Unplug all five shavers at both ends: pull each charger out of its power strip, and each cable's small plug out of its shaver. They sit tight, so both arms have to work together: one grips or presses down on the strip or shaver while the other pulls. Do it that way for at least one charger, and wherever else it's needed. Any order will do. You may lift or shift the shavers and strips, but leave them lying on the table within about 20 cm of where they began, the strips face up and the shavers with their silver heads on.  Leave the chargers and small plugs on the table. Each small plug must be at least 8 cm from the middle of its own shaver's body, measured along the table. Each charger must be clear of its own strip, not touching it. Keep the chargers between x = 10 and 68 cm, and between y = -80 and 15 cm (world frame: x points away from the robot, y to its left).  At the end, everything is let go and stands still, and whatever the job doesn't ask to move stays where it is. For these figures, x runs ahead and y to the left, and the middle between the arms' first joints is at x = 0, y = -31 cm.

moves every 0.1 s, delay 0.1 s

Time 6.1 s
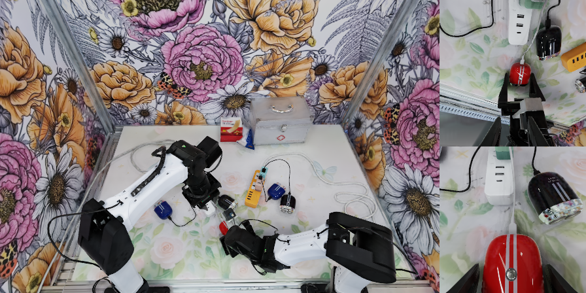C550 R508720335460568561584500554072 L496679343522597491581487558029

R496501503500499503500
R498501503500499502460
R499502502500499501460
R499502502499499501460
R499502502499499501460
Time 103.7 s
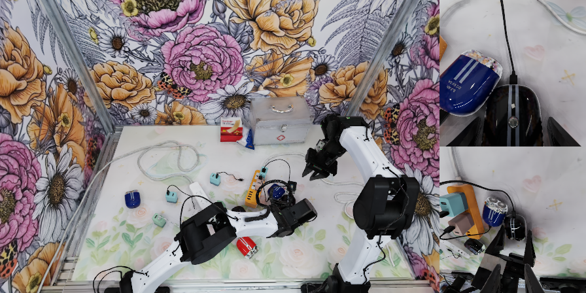C550 R575685366470595495589526462027 L570716360528566569594493468071

L503507503
L501507503498501500460
L501507502498501500460
L501507502498501500460
L500507502498501500460
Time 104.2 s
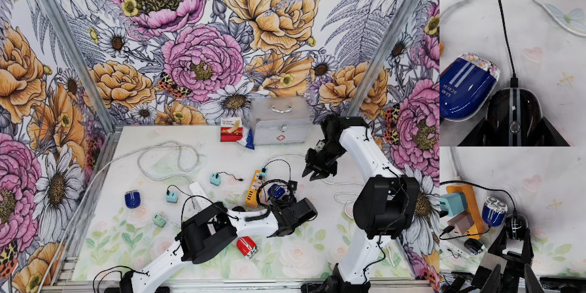C550 R575685366470595495589526462027 L571716361529566569594493467057

L500506502498501500460
L499501502
L498495501
R500505499500501501500 L499490497505503501490
R501510498499501502500 L501485494511507500490
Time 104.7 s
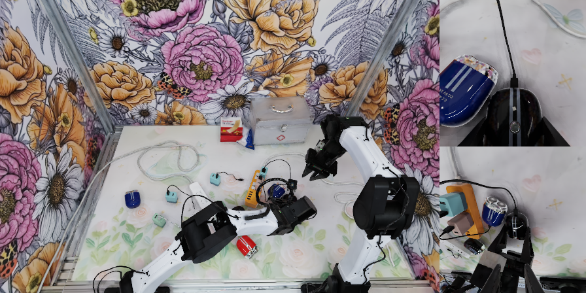C550 R575686365470595494589525461027 L572716362531565569593492465057

R501516497499502503500 L503482491515509499490
R500517499500502503500 L503479490516510499490
R499515500501502503500 L503478490515508500490
R498511502502501503500 L504477490513507500490
R498507503503501502500 L505476489511506499490
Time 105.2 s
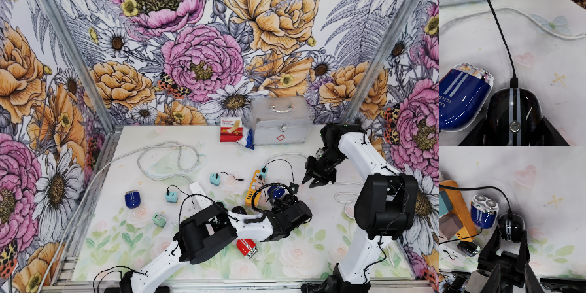C550 R576693363468594490587526458027 L572715361538555574590498456057

R498506503503501502500 L505476489509506499490
R498505502503501502500 L505475489508506498490
R499505502503501502500 L506475489508505498490
R499505502502501502500 L506474489508505497490
R499505502 L506473489507505496490
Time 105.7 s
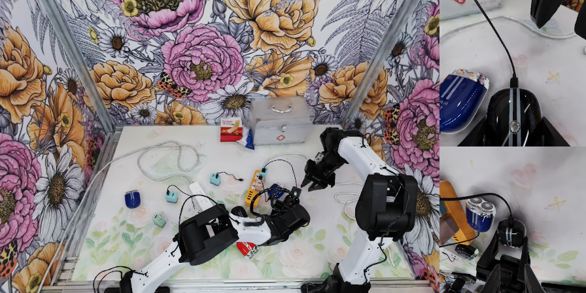C550 R576697362466594491586527457027 L573715359541550576587503451057

R498502502 L505474491506503496490
R498500502 L504474492504502496490
R498498503 L504474492503502496490
R498497503 L504474492503501496490
R499497502 L504474492503501496490
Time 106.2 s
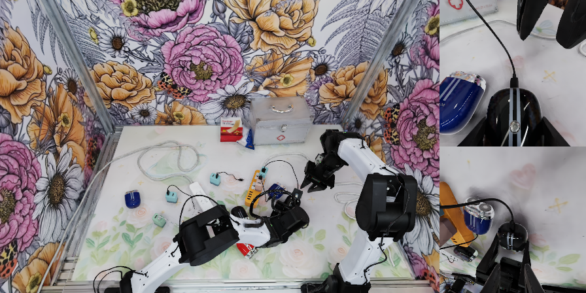C550 R576698362465593492586528457027 L573715358543549576586505449057

R499498502 L504475494503501495490
R499498501 L503477498502500495490
L501484503502499496490
L500493504
L499500503
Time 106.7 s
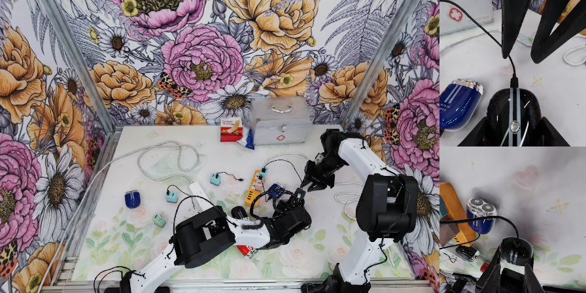C550 R575697362465593493586529458027 L574708356546545576585502447057

L499503502
L499503502
L499503501
L500503501
L500503500
L500503500
L500503500
L500503500
L500503500
L500503500
L500503500
L500503500
L500503500
L500502500
L500502500
R499510502 L500503500
R499519504501499499500 L500502500
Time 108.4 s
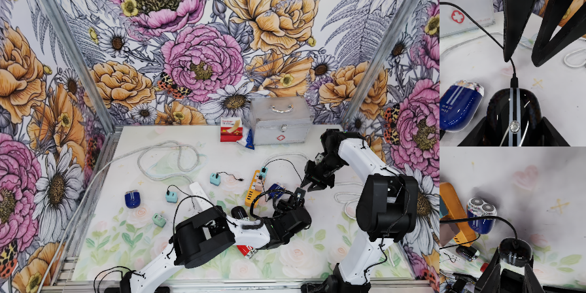C550 R575698363465593493586529458027 L574708356546545577585503448057

R497526504 L500502500
R496528504 L500502500
R496526505 L500502500
R495524504 L500502500
R495521503 L500502500
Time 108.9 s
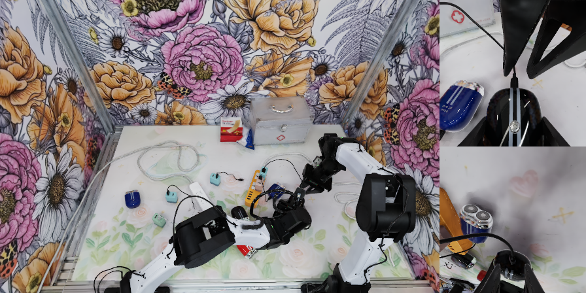C550 R575704363465594496586530458027 L574708356546545577585503448057

R496520501 L500502499
R497517500497499499500 L500502500
R498515499497499499500
R498513499496499500500
R499513498496499500500
